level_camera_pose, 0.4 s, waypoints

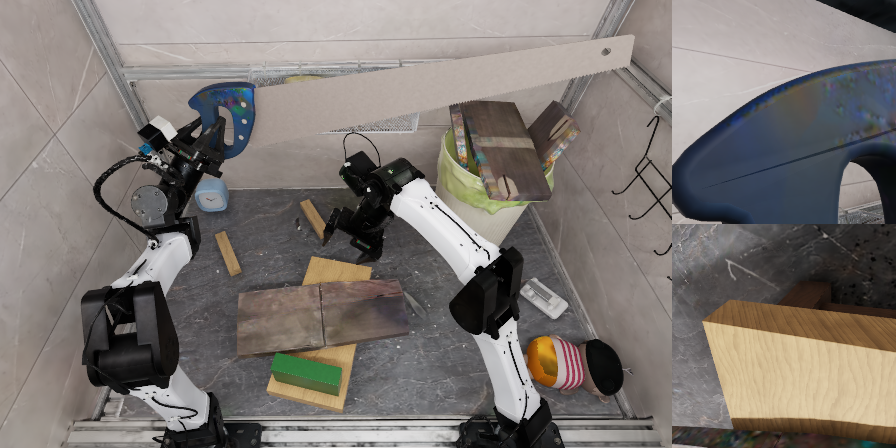R 3 663 478, -44 90 -3, 86 41 -30, 83. L -231 386 573, 51 -59 62, 80 7 -59, 27. Camera 876, -1 77 64, 100 2 0
R501666369456590497586541470083 L442597393551441562580507441027

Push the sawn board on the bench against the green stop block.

R500675369466594494590530468085 L442597393551441562580507441000
